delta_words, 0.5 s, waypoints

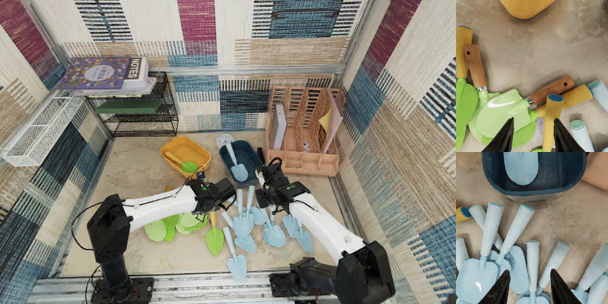R 130 760 405, -16 88 45, 95 1 32, 43. L -103 787 390, -16 87 46, 97 6 23, 43. Camera 882, -1 77 64, 100 1 0

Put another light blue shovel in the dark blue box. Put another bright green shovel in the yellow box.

R right 27 down 5 near 47 cw 2 open 1 L right 37 up 7 near 61 tipnear 1 cw 4 tipright 3 open 1
